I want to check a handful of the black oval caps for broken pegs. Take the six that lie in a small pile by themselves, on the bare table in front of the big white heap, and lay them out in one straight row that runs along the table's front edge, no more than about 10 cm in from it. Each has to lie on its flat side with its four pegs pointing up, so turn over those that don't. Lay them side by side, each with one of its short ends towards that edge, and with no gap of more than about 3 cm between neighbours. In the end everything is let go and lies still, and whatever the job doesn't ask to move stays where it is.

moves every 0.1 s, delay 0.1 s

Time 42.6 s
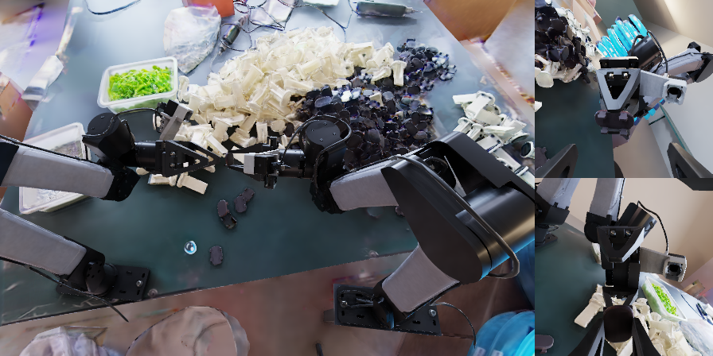C561 R477618323401501511508442581027 L469616322599500488493419441082

R504499496 L510500503
R502499498 L516501504
L514501503
L515500505
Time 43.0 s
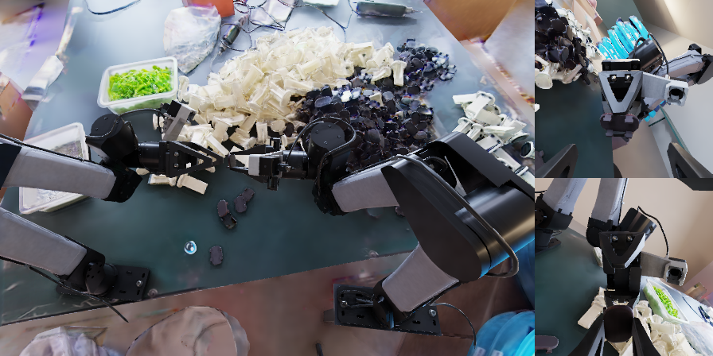C561 R478617322400500509508442581027 L472617322599500488493418443082

L514497506
L516496505
L515496506
L514496507
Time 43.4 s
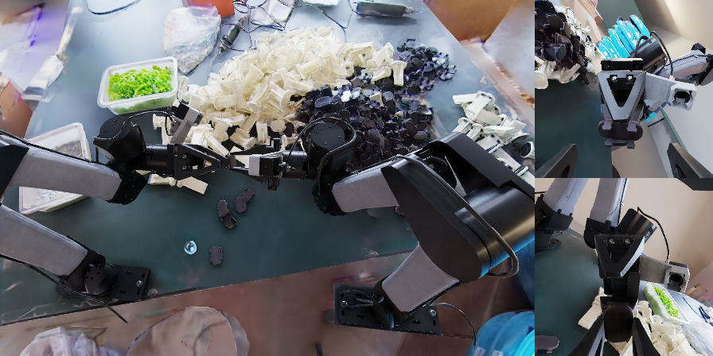C561 R478617322400500509508442581027 L476617321599500489493418443082

L513498507
L510498507
L510498506
L510498505
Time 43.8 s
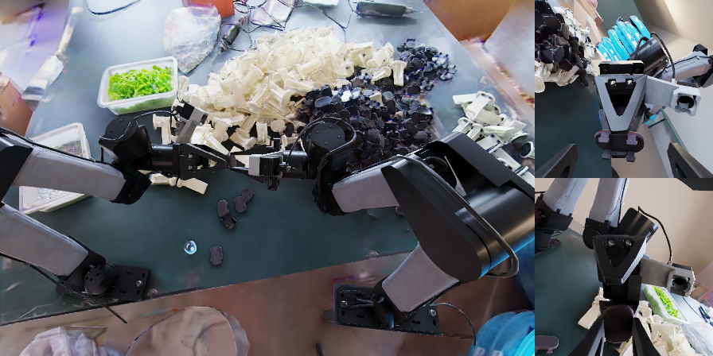C561 R478617322400500509508442581027 L478617321599500489494418442082

L509498505
L507498506
L505498507
L505498507
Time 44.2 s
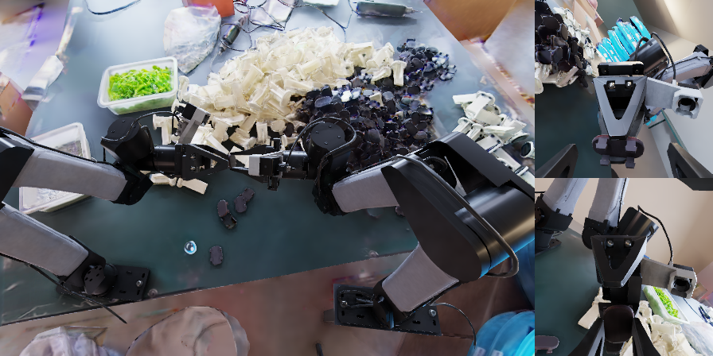C561 R478617322400500509508442581027 L479617321599500490494419442082

L505498506
L505498506
L504499504
L502501502
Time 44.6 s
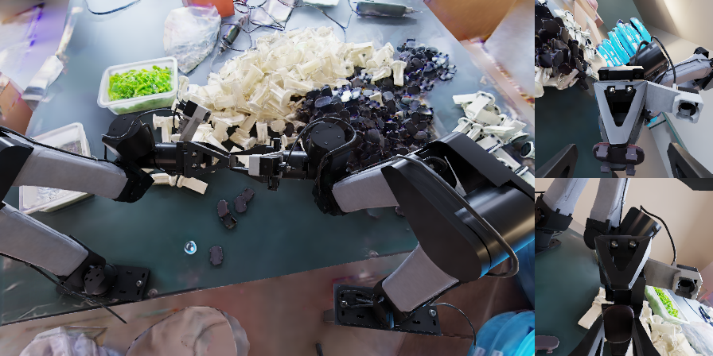C561 R478617322400500509508443581027 L480616322600500490494419442082

L501502501
hold
hold
hold
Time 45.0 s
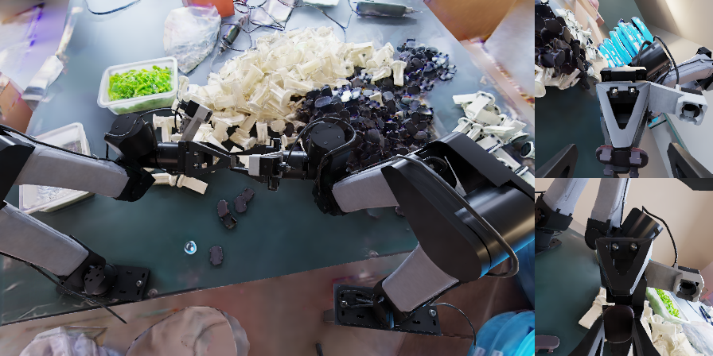C561 R478618322400500509508443582027 L480617323600500490495419442082

hold
L500499500500501499460
L500499500501501499460
L500499499501501499471
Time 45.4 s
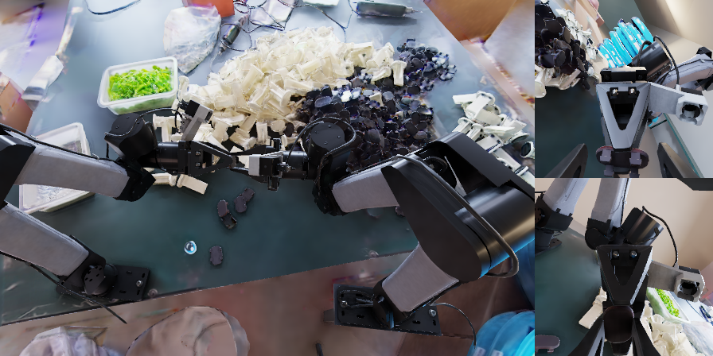C561 R478618322400501510508443582027 L480617323599501490495419442043

L499497499501500499491
L499497498501500499492
L499497499501500499493
L499497498501500499493
R499499500501500500520 L499498499
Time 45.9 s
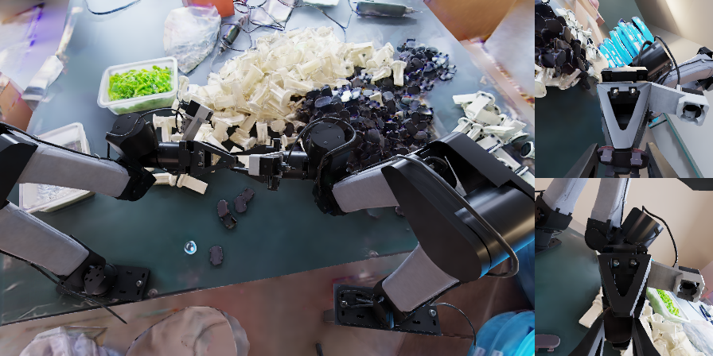C561 R478618322400500510508443582027 L480617323599501490495419442043

R499499500501500500520 L499498499
R499499499501500500515 L499499499
L499501499
L499502499
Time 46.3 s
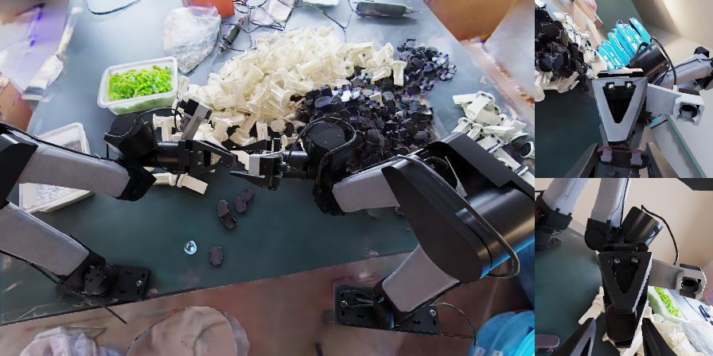C561 R478617322400500510508443581046 L480616323599499490493420440043

L499503499
R505502498499499500500 L493507499497501503490
R511503496498498499500 L487512498496501504490
R524508495496498496500 L480518490499504511490
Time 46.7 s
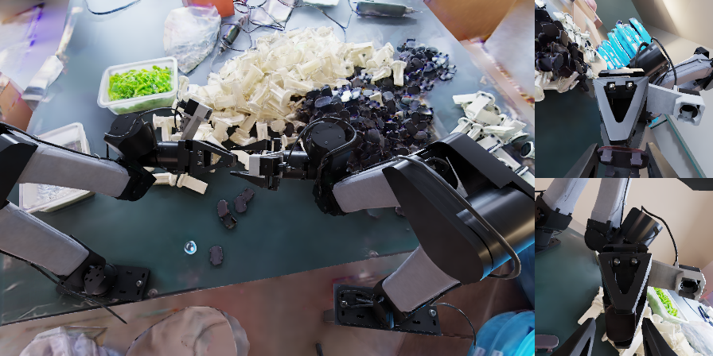C561 R479618322401501510508443582046 L480617323599500490494419441043

R534513495494497494500 L473521484503506516490
R540517494493497490500 L475518478506508519490
R542522492491495486500 L480520475505510520490
R538524489490495486500 L485522477502510520490
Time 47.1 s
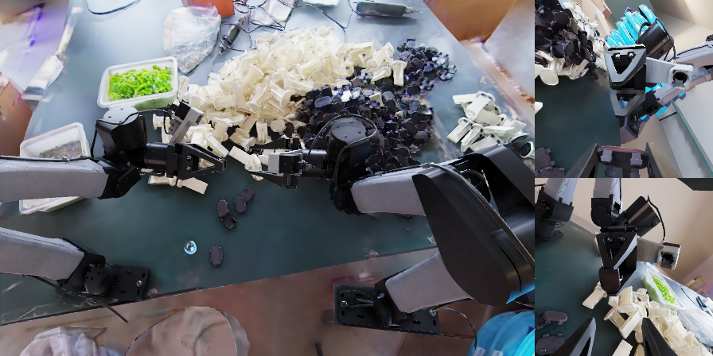C561 R489619323401506513507443582046 L474619320599512489502423436043

R538524488487494484500 L485521476502510521490
R539523489485494484500 L484518475504509522490
R535518489486494486500 L485514477505508519490
R535514491486496487500 L484515475506508520490
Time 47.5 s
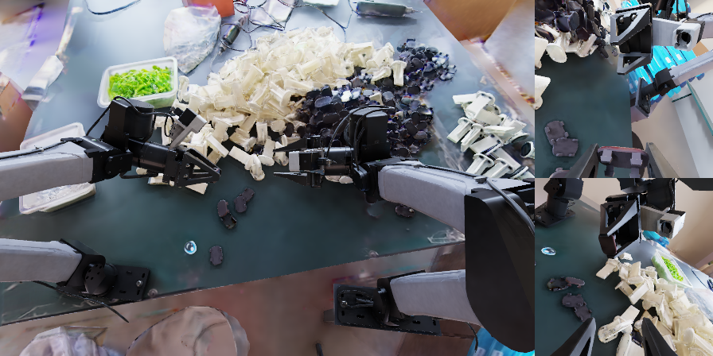C561 R503624325404525513498448585046 L471624317593533483513429431043

R534511493487497489500 L484515474507509522490
R522510492488497493500 L484513472508511524490
R512511489489497496500 L483512473509511525490
R503509487490497499500 L482512472509511526490
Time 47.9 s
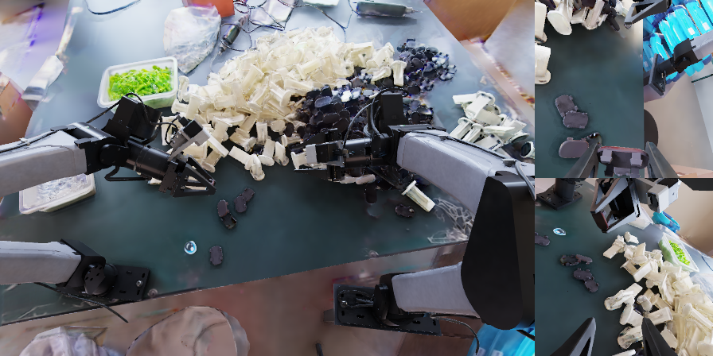C561 R511625325407535511492452588046 L468628311582553480521439424043

R501504493492498501500 L480513472509510526490
R501502498494499501500 L480512473509510526490
R501501499494499502500 L479512475509509526490
R501500500495500502500 L479511476509509526490
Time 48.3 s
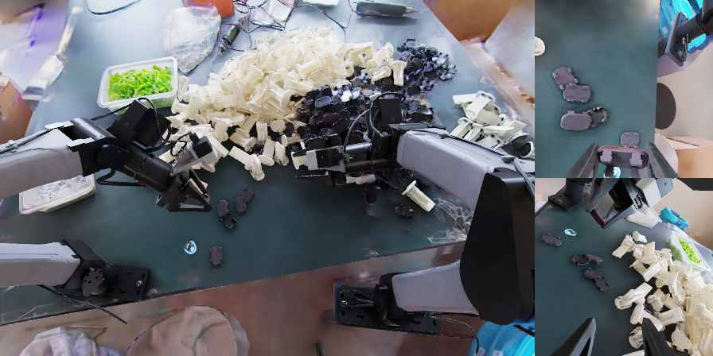C561 R512627323407536508490456589046 L465633303564574479526453416043

R500499500497500502500 L478510477509508526490
R499498499 L478509478509508526490
R499497500 L477508479509507526490
R499497500 L477508480509506527490
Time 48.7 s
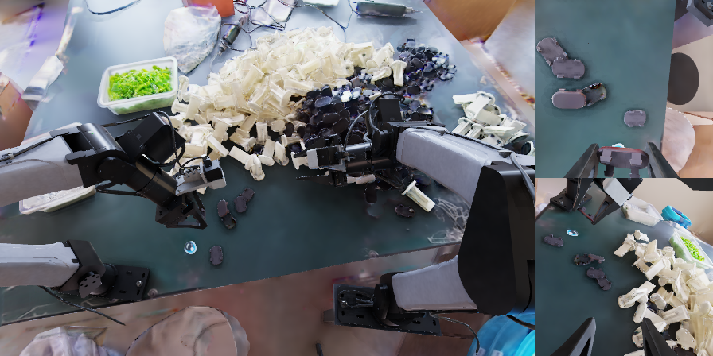C561 R512627323407536507491458590046 L462637296543588482525469408042

R499497500 L476508480509505527490
L476509481509505528490
L475511482509504528490
L476513482509504529490
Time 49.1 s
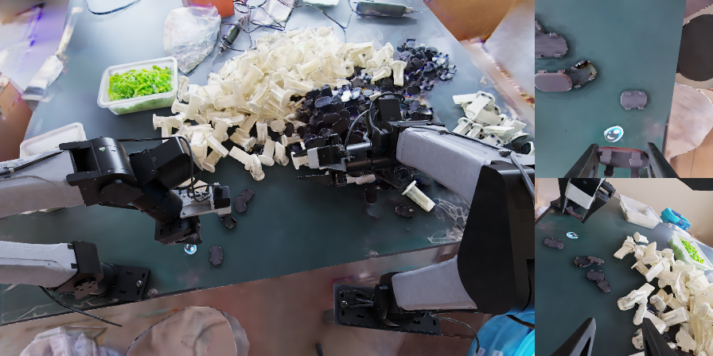C561 R512626323407535507491458590046 L459640289522597489520485403042

L476513483509504528490
L478517485508504525490
L479521488506503521490
L481515494504500516490
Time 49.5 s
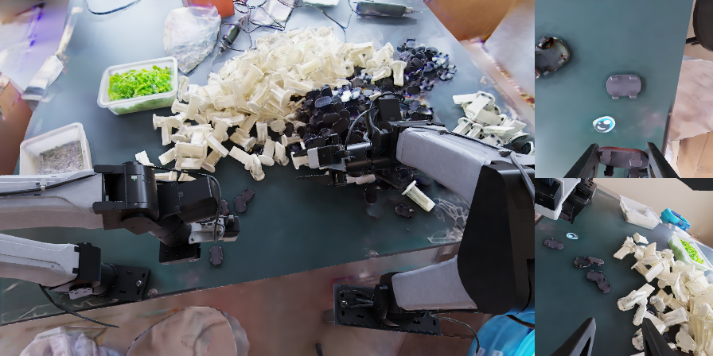C561 R512626323407535507491458590046 L457646283502600496514496401042

L482510498502499512490
L483505500501498509490
L483504499501499509490
L484504499500499508490
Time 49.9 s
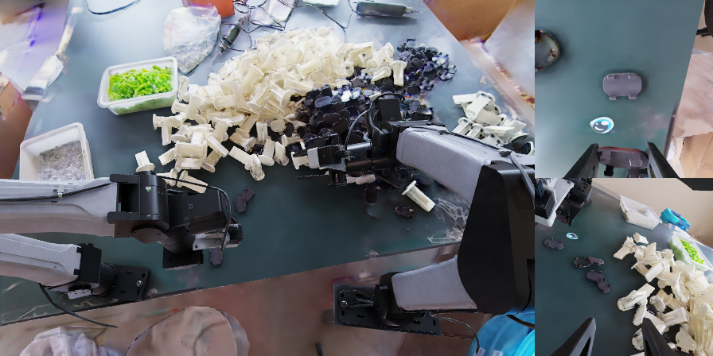C561 R512626323407535507491458590047 L456648283498600498515498401042

L484504498500500508490
L484504498499500508490
L489511498499500506490
L495515499500500504490
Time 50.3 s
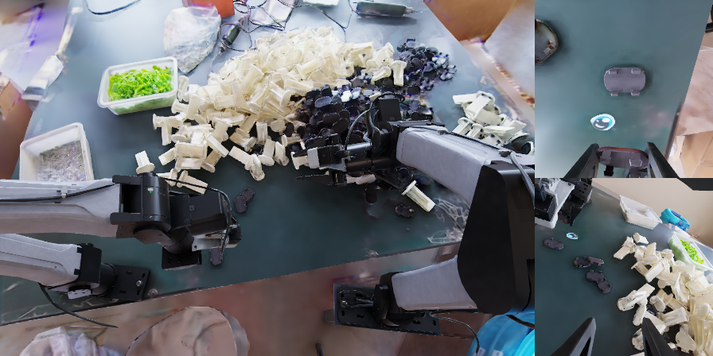C561 R512626323407535507491458590047 L454649283494600498515499401042

L500514500
L507513501
L511512502501500496490
L510512502500500496490
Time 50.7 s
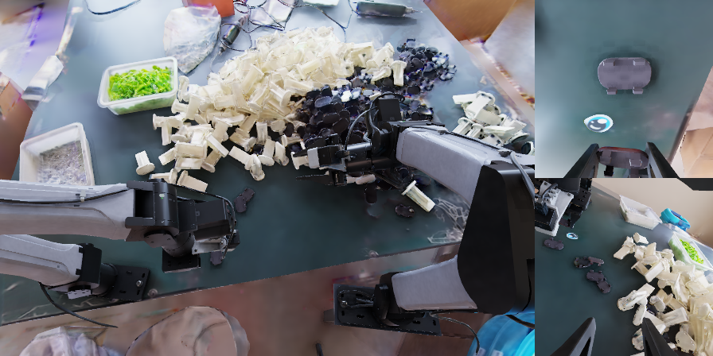C561 R512626323407535507491458590047 L452654282489599498515500401042

L509509502500500496490
L510508502500500496490
L510508501500500496490
L510509501
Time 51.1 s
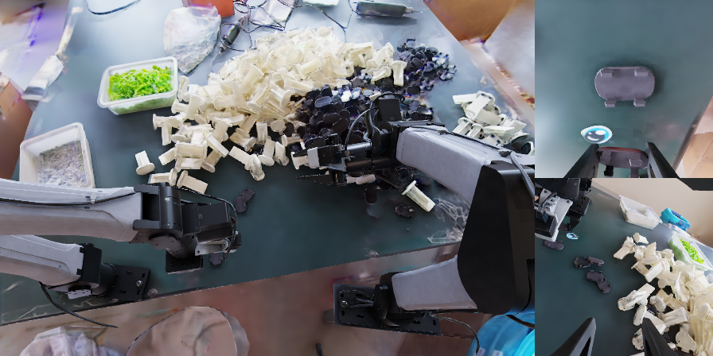C561 R512626323407535507491458590047 L452656282489599498515500401042

L508508501
L508507501500500498490
L507505501
L507503501
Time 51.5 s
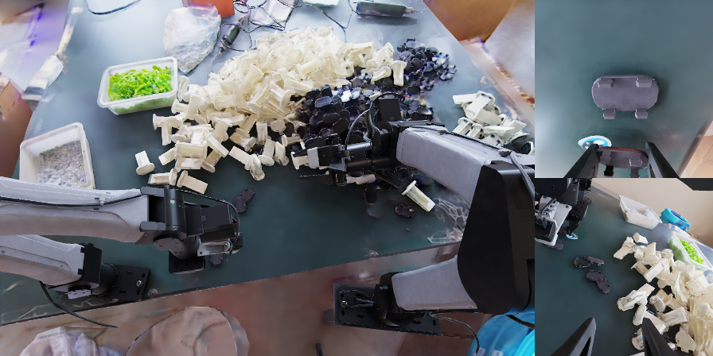C561 R512626323407535507491458590047 L453659283488599498515500401042

L507501501500500497490
L507500501500500497490
L507500501500500497490
L507500501500500497490
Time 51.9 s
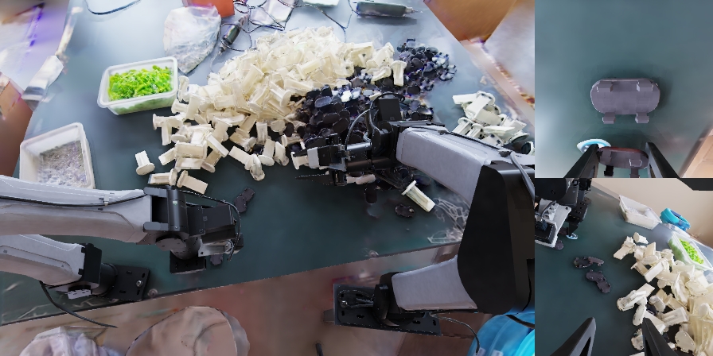C561 R512626323407535507491458590047 L453659283489599498515500401042

L506500501
L505500500
L503499500
L502499499
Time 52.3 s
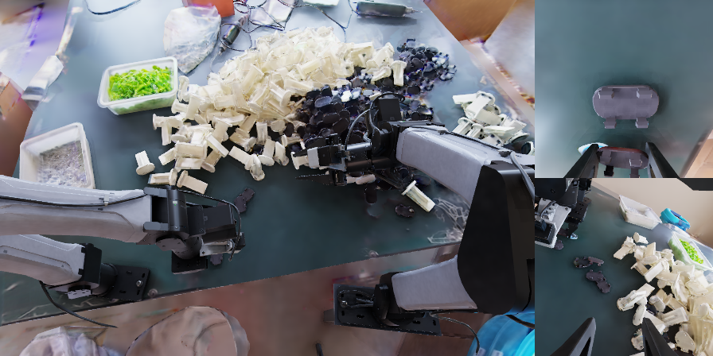C561 R512626323407535507491458590047 L454659283491600498515500401042

hold
hold
L501499500500500499522
L501499500500500499522
L501499500500500499515
